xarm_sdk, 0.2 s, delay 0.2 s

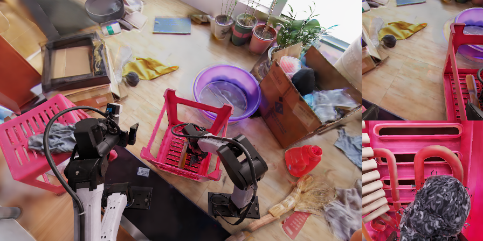R 253 -65 55, 13 -3 -99, -21 -98 1, 55. L 244 231 383, 82 -17 -54, -20 -98 1, 91. Camera -25 16 1001, 43 1 -90, 7 -100 2
right.set_servo_cartesian([253.4, -65.0, 54.9, 179.7, -7.6, -12.2])
right.set_gripper_position(507)
left.set_servo_cartesian([244.1, 230.5, 383.4, 179.2, -57.2, -10.7])
left.set_gripper_position(842)

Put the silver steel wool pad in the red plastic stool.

right.set_servo_cartesian([266.3, -57.6, 92.6, 181.4, -9.8, -11.8])
right.set_gripper_position(511)
left.set_servo_cartesian([244.1, 230.3, 383.5, 179.2, -57.2, -10.8])
left.set_gripper_position(850)
